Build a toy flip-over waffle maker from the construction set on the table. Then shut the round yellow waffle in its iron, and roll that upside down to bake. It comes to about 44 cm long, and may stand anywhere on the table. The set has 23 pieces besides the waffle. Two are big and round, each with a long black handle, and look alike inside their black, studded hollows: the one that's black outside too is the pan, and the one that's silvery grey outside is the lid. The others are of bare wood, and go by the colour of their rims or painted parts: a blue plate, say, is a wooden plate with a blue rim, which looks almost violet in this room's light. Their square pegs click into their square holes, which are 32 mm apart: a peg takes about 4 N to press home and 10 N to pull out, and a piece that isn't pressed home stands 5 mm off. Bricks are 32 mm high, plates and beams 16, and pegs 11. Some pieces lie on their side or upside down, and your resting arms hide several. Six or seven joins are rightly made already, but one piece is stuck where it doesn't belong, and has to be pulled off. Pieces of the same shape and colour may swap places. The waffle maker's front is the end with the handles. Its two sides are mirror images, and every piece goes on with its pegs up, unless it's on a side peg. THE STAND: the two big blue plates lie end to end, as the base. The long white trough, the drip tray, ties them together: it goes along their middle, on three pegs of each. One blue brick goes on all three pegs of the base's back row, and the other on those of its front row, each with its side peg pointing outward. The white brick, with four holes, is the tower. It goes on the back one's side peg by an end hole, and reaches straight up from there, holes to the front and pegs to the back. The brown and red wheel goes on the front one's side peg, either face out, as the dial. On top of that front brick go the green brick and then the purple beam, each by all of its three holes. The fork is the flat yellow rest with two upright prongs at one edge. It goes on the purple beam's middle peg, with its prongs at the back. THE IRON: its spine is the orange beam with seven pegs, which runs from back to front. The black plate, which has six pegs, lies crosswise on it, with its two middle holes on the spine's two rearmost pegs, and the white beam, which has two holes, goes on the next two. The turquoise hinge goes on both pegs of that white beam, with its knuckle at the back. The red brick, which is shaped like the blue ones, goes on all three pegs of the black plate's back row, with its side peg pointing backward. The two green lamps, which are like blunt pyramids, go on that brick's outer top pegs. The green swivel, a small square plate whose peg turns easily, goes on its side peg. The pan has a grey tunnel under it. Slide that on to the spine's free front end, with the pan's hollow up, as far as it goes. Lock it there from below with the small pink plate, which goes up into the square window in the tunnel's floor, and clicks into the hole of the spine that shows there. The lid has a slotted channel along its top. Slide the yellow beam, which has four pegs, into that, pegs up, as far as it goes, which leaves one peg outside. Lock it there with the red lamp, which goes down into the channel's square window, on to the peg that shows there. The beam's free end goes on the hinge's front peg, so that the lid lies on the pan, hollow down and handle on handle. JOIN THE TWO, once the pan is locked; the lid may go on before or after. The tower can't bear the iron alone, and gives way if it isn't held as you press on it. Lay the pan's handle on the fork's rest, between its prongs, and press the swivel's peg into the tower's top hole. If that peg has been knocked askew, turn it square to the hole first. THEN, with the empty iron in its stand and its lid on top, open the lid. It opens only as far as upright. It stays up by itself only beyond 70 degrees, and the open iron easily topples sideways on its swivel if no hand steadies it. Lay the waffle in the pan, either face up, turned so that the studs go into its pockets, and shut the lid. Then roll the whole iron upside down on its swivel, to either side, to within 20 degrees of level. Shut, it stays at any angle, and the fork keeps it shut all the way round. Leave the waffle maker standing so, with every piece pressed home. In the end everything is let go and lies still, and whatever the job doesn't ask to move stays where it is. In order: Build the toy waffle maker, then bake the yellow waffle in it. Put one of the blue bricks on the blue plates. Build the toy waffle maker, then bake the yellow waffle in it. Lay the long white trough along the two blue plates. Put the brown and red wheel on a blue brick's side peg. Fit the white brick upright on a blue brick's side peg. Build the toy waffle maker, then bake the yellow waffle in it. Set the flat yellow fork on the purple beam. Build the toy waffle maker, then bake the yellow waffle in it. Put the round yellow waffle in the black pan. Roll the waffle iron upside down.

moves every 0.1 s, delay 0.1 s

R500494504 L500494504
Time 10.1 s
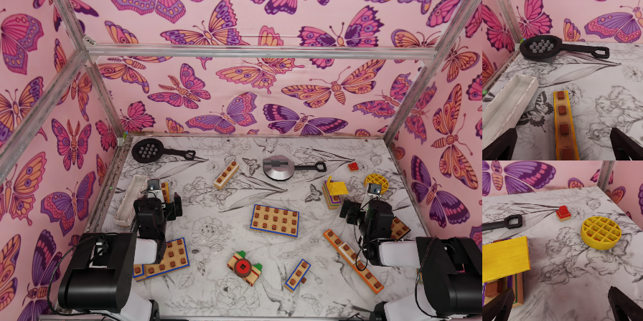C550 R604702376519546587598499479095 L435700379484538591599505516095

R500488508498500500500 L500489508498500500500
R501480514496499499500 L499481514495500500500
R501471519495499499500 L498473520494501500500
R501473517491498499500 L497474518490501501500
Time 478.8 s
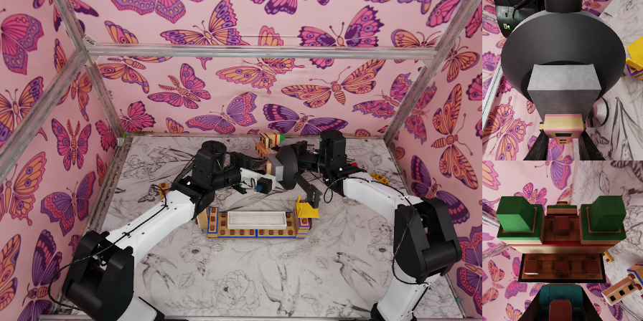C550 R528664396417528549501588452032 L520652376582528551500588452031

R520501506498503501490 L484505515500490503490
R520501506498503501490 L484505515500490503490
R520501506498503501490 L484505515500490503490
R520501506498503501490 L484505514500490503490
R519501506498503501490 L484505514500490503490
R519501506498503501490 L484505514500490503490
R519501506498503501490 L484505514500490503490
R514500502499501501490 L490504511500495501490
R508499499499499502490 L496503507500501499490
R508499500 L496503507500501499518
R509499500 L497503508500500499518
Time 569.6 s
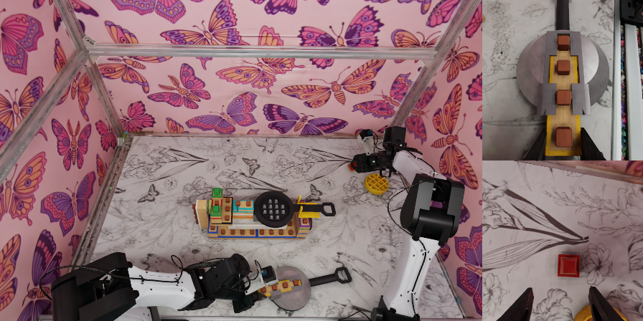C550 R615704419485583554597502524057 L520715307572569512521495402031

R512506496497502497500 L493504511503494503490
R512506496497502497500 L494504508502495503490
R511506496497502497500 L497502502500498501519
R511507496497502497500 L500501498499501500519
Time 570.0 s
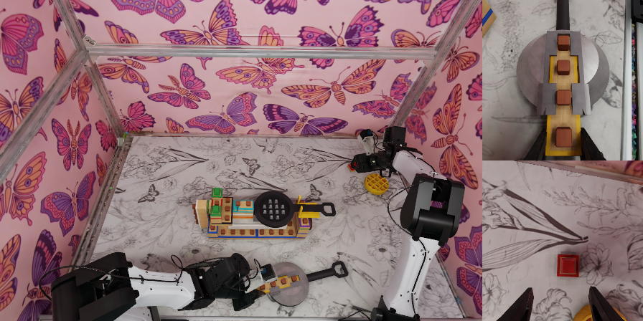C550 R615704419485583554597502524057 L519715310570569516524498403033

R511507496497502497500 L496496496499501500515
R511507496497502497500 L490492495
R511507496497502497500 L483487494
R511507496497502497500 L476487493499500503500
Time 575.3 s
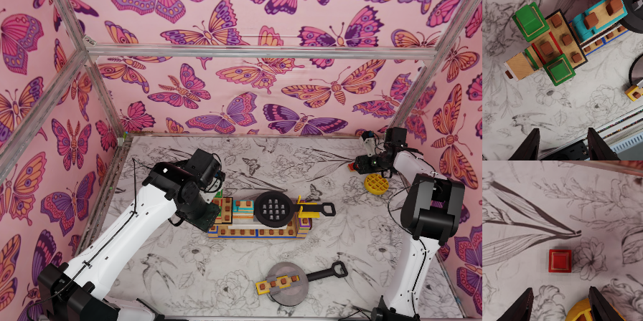C550 R618706418489585552598500521057 L477671340513597520586499449049

R495527519 L495503496498499503500
R495518520 L495503497498500502500
R496507522505501499500 L496503497
R498498521506501499500 L497503497
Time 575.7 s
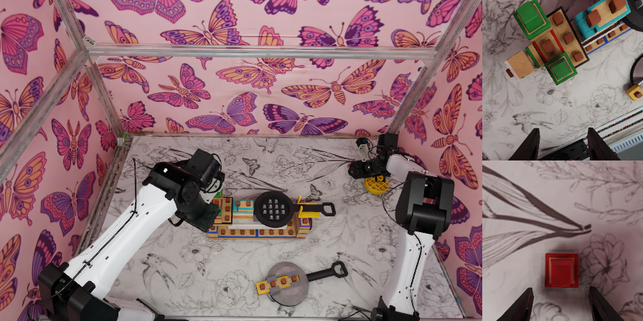C550 R617717419489587548598502520057 L477671340512597519587500450049

R499496519506501499500 L497503496
R499496516505501499500 L497503496
R498496513504501500500 L498503496
R498496512503500500500 L498502496
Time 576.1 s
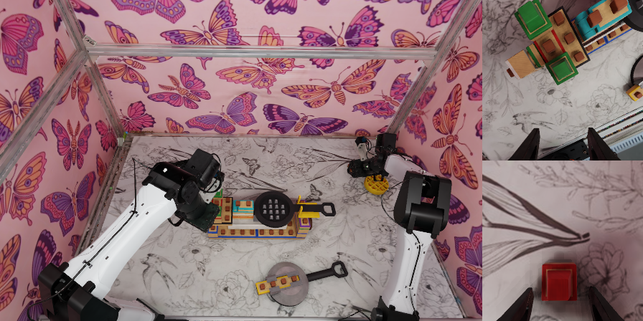C550 R617717421489586550598501519057 L477671340512597519587500450049

R498496511503500500500 L497503496
R498496511503500500500 L497503496
R497497509 L498502497
R497497509 L498502497
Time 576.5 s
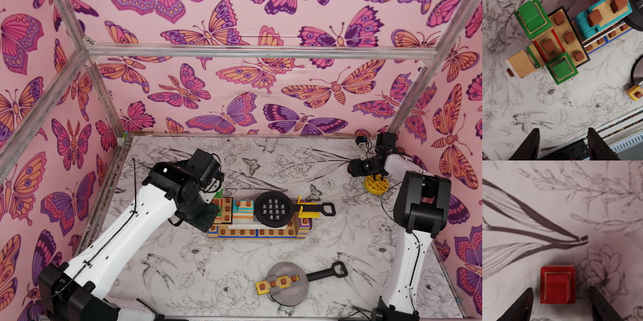C550 R617717422490586550598501519057 L477671340512597519587500450049

R497497509 L498502497
R497497509 L498502497
R497497509 L498502497
R498497507 L498502497
R499497505 L498502498
R500498503 L499501499
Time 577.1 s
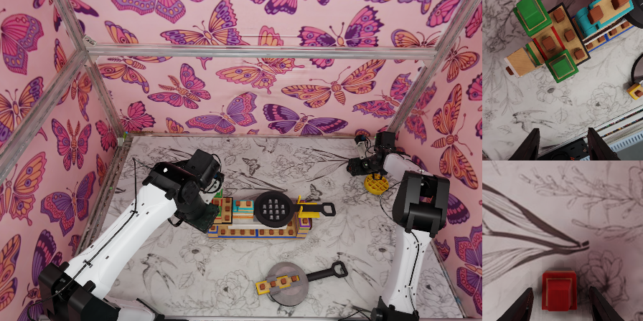C550 R617717424489585551598501519057 L476671339511598518587500450049

R500498503
R500498503
R500498503
R500499502
R500499502
R500499502
R500499502
R500499502
R500499502
R500499502
R500499502
R500499502
hold
R500500501500500500460
R500500500500500500460
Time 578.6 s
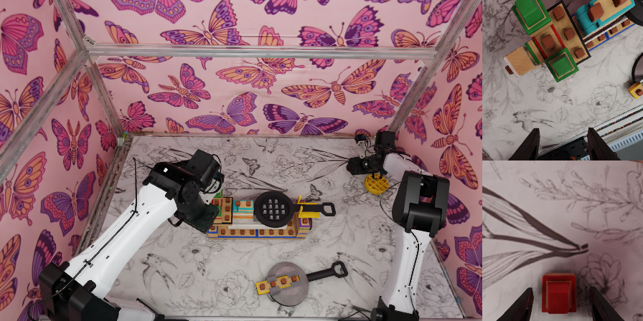C550 R617716424490585552598500519047 L476671339511598518586500450049

R500500500500500500479
R500500499500500500486
R500500499500500500486
R500500499500500500486
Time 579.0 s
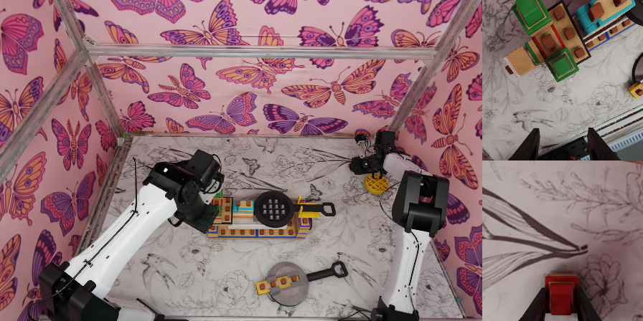C550 R617716425490585552598500519031 L476671339510598518586500450049

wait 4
R500490499
R500479498
R500457499
R500435501
R484422496501495499490
R466421486500491499490
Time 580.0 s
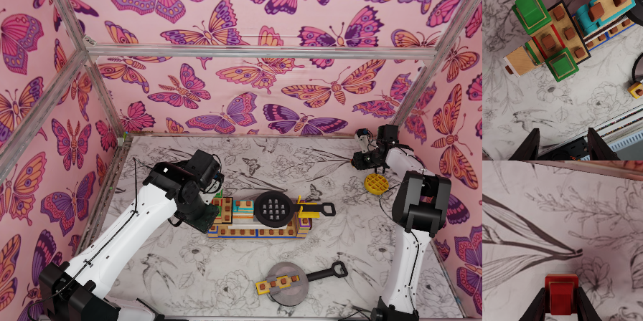C550 R617708426490585552598500519031 L476671339510598518586500450049

R444432472498485499490
R431442465497480499490
R428452459498478499490
R430459454498477500490
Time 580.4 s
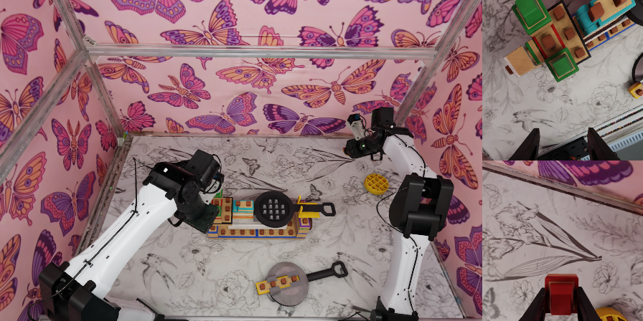C550 R600689422484585551594499533031 L476671339510598518586500450049

R433465448497476500490
R435467446498476500490
R437469442498475500490
R439470438498474501490
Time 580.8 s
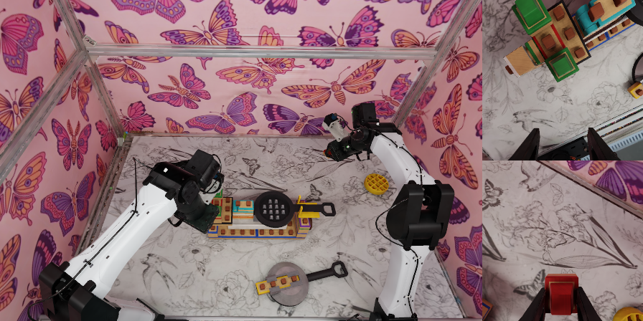C550 R578680410473586544584498554031 L476671339510598518586500450049

R443472434499474501490
R446474431499474501490
R450477426499473501490
R453477425499473501490
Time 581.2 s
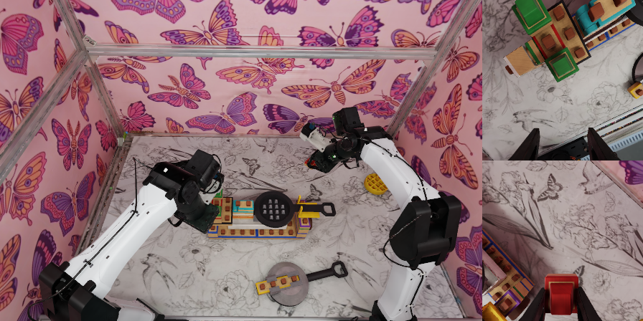C550 R558673392463586535567499574031 L476671339510598518586500450049

R459481421499473501490
R463483418498472501490
R469488415498472501490
R472490413498471502490
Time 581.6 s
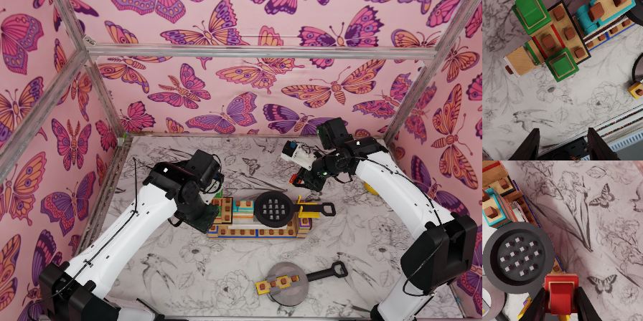C550 R543668370455586524544499590031 L476671339510598518586500450049

R479495410498471502490
R483497410498471502490
R490503410498470502490
R494508411498470502490
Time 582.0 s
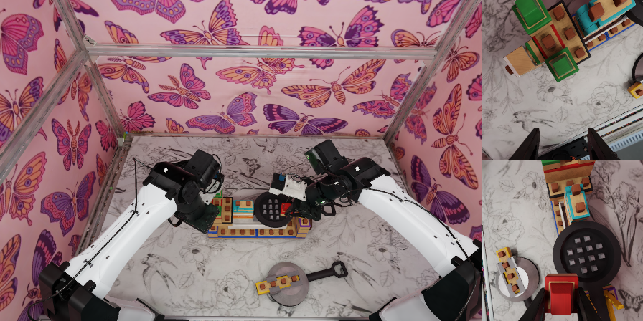C550 R534667344450586509516499599031 L476671339510598518586500450049

R500522415498470502490
R504531420498471503490
R505549444498479503490
R503560468500487504490
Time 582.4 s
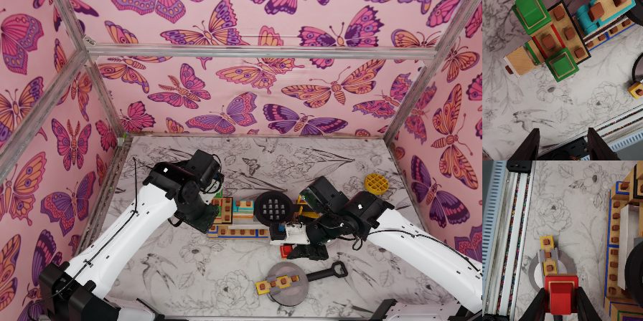C550 R534677318450587492487502599031 L476671339510598518586500450049

R500560486501493504490
R498551494502496506490
R493532500504497507490
R493523501503497507490
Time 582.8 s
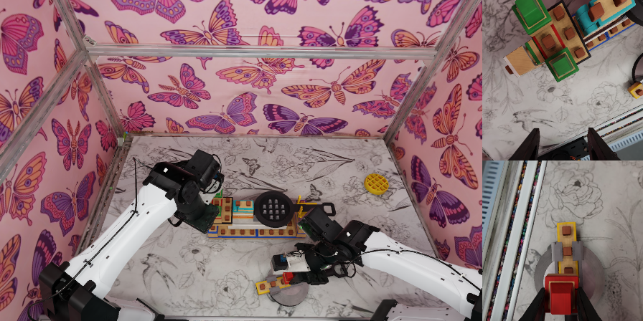C550 R537697311453587487481504598031 L476671339510598518586500450049

R493510501502498506490
R495503499501498504490
R497499497500498503490
R499500495499498502490
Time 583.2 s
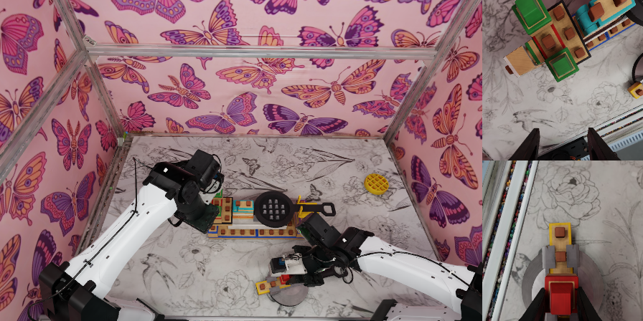C550 R535701313449586490480499598031 L476671339510598518586500450049

R501501494498498501490
R502501493497498501490
R502501492497498501490
R502501492497498501490
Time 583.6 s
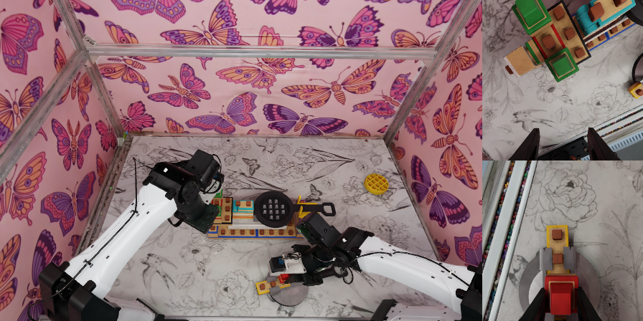C550 R534701314448585491480498598031 L476671339510598518586500450049

R503501492497498500490
R503501492497498500490
R503501492497498500490
R503502492497498500490
R503501492497498500490
R503501492497498500490
R503501492497498500490
R503502492497498500490
R503501492497498500490
R503501492497498500490
R503502492497498500490
R503502492497498500490
R503502493497498500490
R503502493497498500490
R503502493497498500490
R503502493497499500490
R503502493497499500490
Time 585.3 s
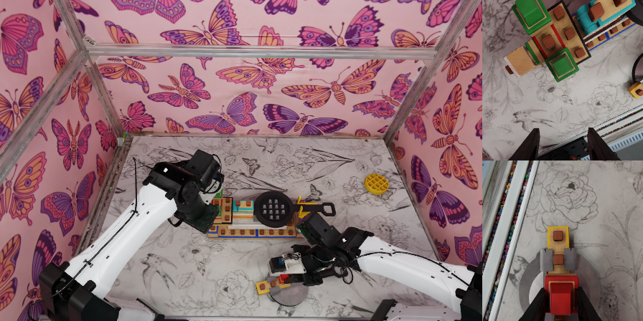C550 R534701313448585490479498598031 L476671339510598518586500450049

R503505494497498499490
R503511497498497499490
R503514498498497498490
R503511498499497499490
R502505498
R502501498
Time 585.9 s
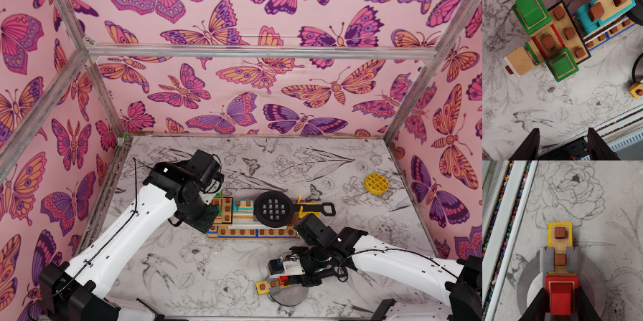C550 R534704313450586488477500597031 L476671339510598518586500450049

R502501498
R503501497
R503502497
R503502497
R503502497
R504502497
R504502497
R503501497
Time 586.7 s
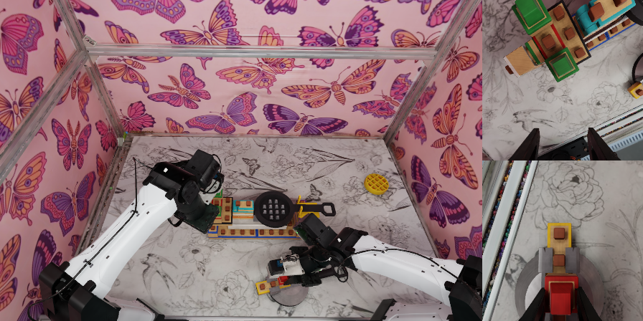C550 R534705313450586489476499597031 L476671339510598518586500450049

R502500497
R502500497
R502500497
R502500497
R502500497
R502500497
R502500498
R502500498
R502500498
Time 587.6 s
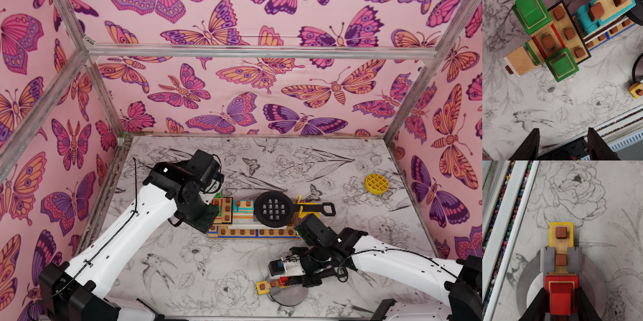C550 R534705313450586488476500597031 L476671339510598518586500450049

hold
hold
hold
hold
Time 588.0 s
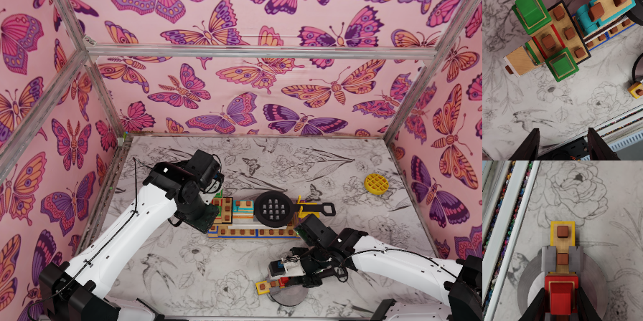C550 R535705313450586487476500597031 L476671339510598518586500450049

R500498500
R501498501
R501498502
R500498502
R499498501
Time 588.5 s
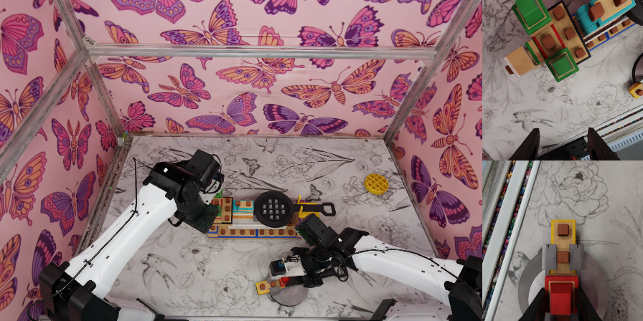C550 R535705313450586487476501597031 L476671339510598518586500450049

R498498501
R498498501
R498498501
R498498501
R498498501
R499498501
R499498502
R499498502
R499498501
R499498501
R498498501
R498498501
R499498501
R499498502
R499498501
R499498501
R499498501
R499498501
R499498501
R499498501
R499498501
R499498501
R499498501
R499498501
R498498501
R498498501
R498498501500500500490
R499498502
R499498502
R498498502
R498498502
R498498502
R498498502
R498498502
R498498502
R498498502
R498498502
R498498502
R498498502
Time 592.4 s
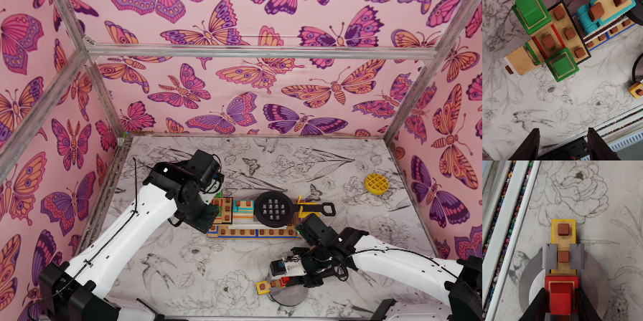C550 R535705313450586487476501597031 L476671339510598518586500450049

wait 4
R500502500
R500503499
R500504499
R500504499
R500505499
R500506499
R500507499
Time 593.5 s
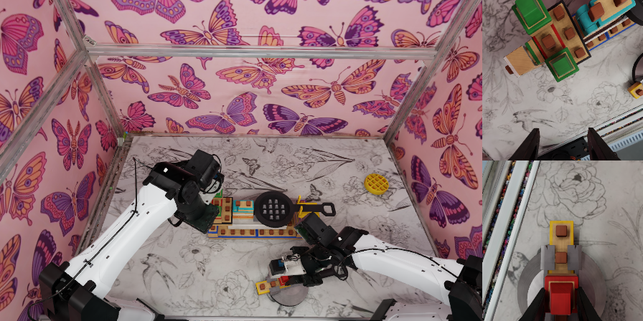C550 R535705313450586487476500597031 L476671339510598518586500450049

R500507499
R500508498
R501509498
R501509497
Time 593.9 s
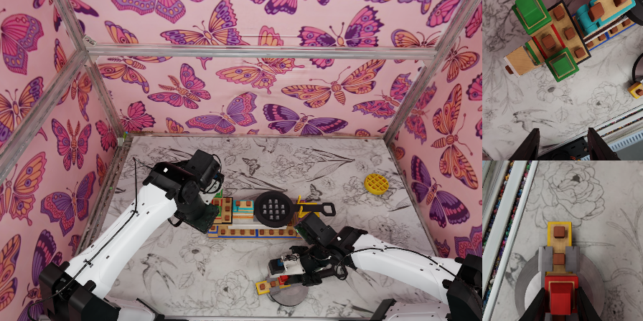C550 R534705314449585488476500597031 L476671339510598518586500450049

R502508497
R503508496
R503508496
R503508496
R503508496
R503508496
R503508496
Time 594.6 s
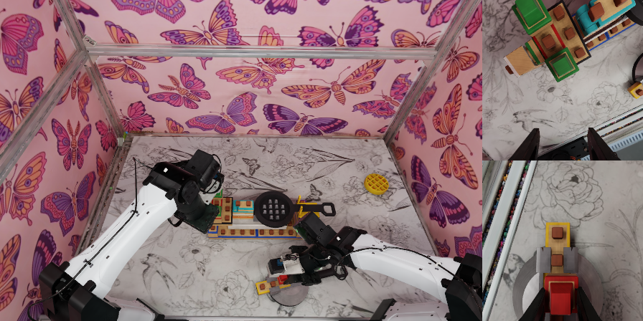C550 R534705314449585488476499597031 L476671339510598518586500450049

R502506496
R503506497
R504506497
R504506497499500497490
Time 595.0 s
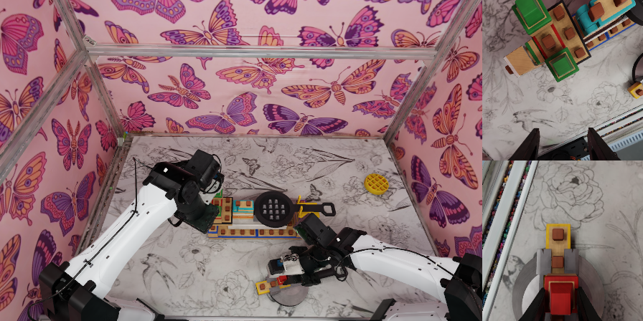C550 R533705314448585488476499597031 L476671339510598518586500450049

R505506497499500497490
R505505497499501497490
R505503496499501497490
R506504496499501497490
R506504495499500497490
R507504495500500497490
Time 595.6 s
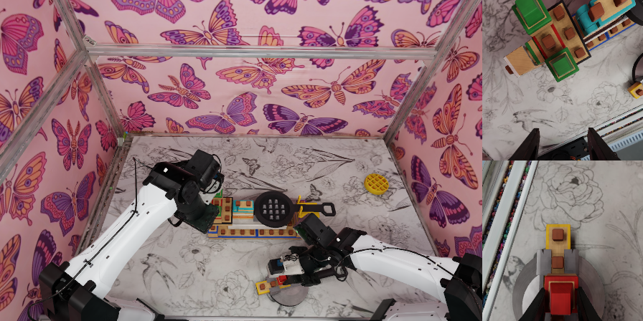C550 R533705314448584488476499597031 L476671339510598518586500450049

R507504495500500497490
R508504494500500497490
R508504494499500496490
R509504494499500496490
R509504494499500496490
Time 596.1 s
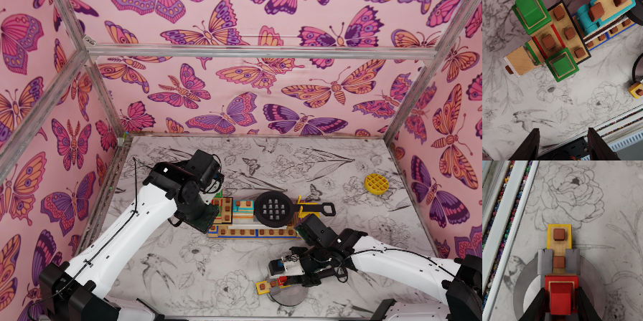C550 R534705313448584488476499597031 L476671339510598518586500450049

R509504494500500497490
R510504494500500497490
R509504495499500497490
R508504496499500496490
R508504496499500496490
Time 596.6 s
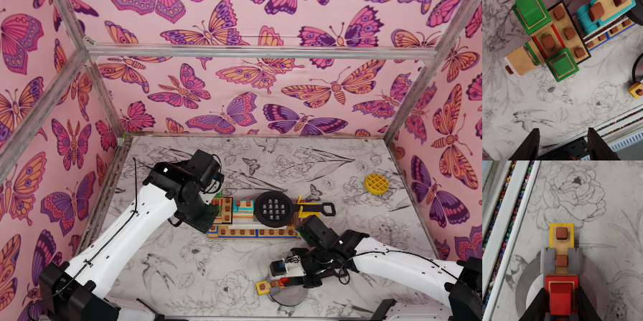C550 R534705313447584488476499597031 L476671339510598518586500450049

R508504496499501496490
R506505498499501496490
R503507500499500496490
R504507499499500496490
R504507499499500496490
R506507499500501496490
R506507499500501495490
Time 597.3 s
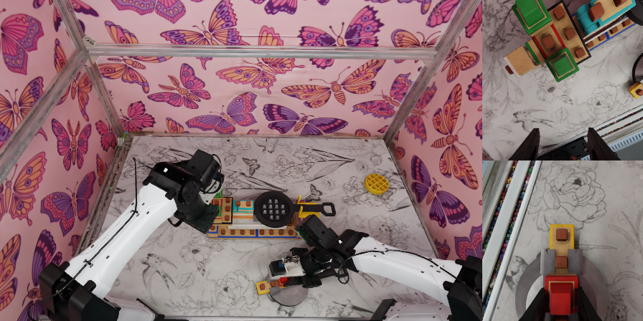C550 R534705313447584487476499597031 L476671339510598518586500450049

R506507499500501495490
R506507499500501495490
R506507499500501495490
R506507499500501495490
R505502500500500496490
R504498500500500496490
R505498501500500496490
R506498502500500496490
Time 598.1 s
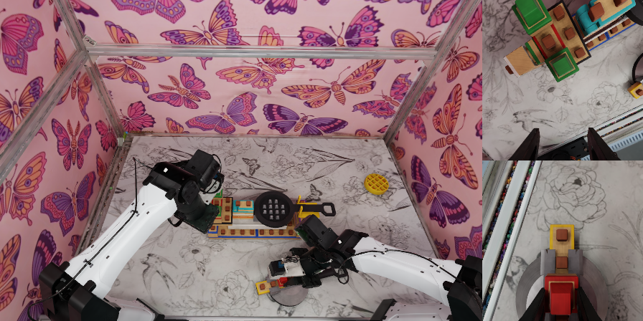C550 R534705312448584487476500597031 L476671339510598518586500450049

R505498503
R505497503
R506497504
R506498504
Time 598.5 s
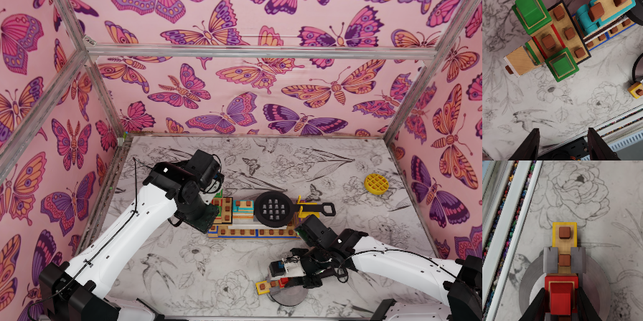C550 R534705312449585486476501597031 L476671339510598518586500450049

R507498504
R507497504
R506497503
R505497503
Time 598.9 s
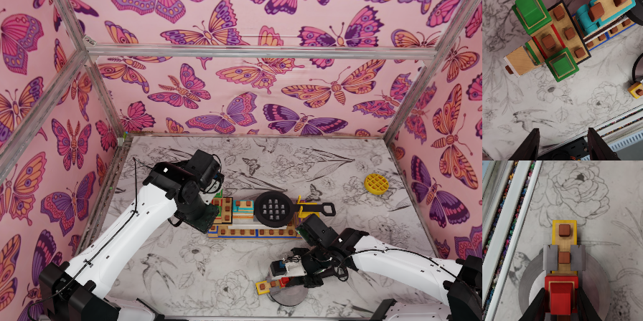C550 R535705312449585486475501597031 L476671339510598518586500450049

R505498503
R505497503
R502502502
R500506501
R500506502
R501506502
R503505500
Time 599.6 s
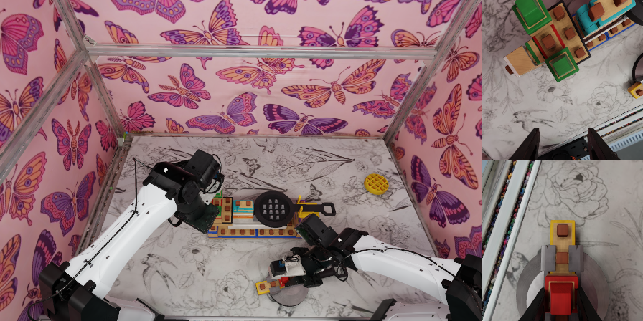C550 R535706313449585486475501597031 L476671339510598518586500450049

R502501501
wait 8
R510512497500501494490
R518523493498501489490
R522526491497501487490
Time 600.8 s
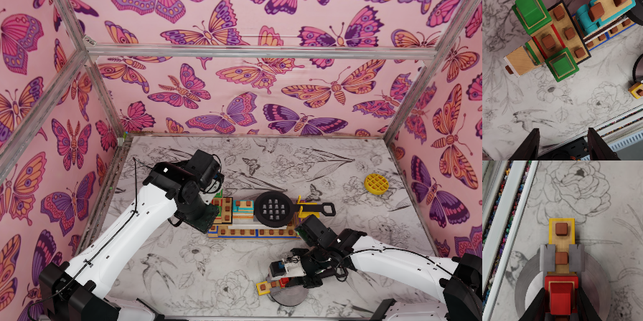C550 R535707313450585487475501597031 L476671339510598518586500450049

R527528490496502484490
R531530487494502482490
R537534485494502479490
R536533485494502479490
R536532486494502479490
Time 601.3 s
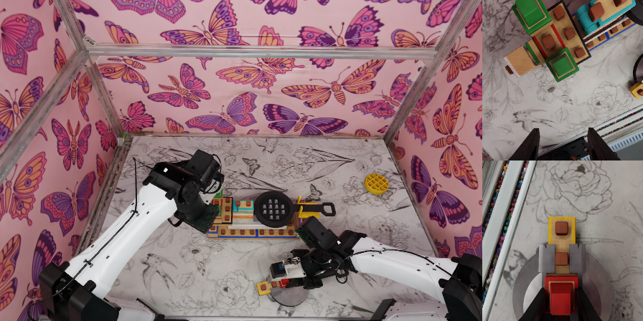C550 R536708313450586488476500597031 L476671339510598518586500450049

R536531486494502479490
R536531486494502480490
R521519492496501487490
R507507497498500495490
R497498501500499501490
R488490504501499506490
R488491503500499506490
R490492503500499505490
R494496502500499502490
R498500501499499500490
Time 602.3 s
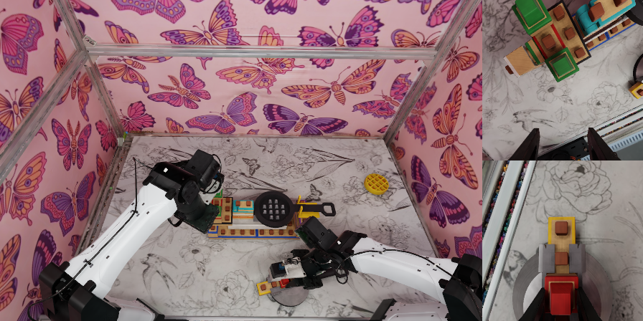C550 R535708313450586488476500597031 L476671339510598518586500450049

R498500501
R497500501
R497500501
R497500501
R497500501
R497500501
R498500501
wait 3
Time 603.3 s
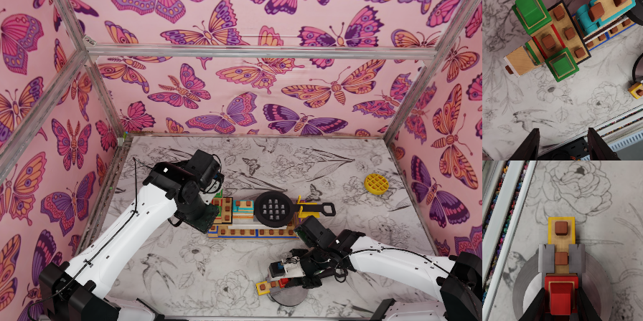C550 R535708313450586487476501597031 L476671339510598518586500450049

R500491500 L502501502503494501500
R500482500 L504503505507488501500
R498463501 L508504510513480501508
R496444502 L511503513517474499508
R492426508502501504490 L513497517522469495505
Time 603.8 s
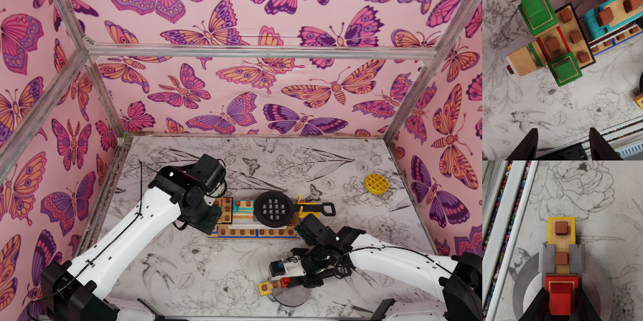C550 R536705313453587485476503597031 L478674340506597523591504458054

R491419510502501505490 L513493520524466492500
R490427517499503503490 L511494520523469491500
R490437524497505502490 L509494519521472490500
R489449533495507501490 L504500519516480492500
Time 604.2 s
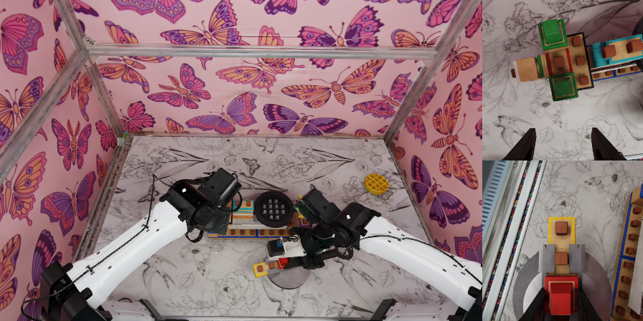C550 R531682319450586490477498597031 L482675343502591541599505484056

R488455538495508501490 L502504518511487494500
R488459542496508502490 L500501514508492496500
R487460545497508503490 L501498510506495497500
R490465546497508503490 L500496507505497498500
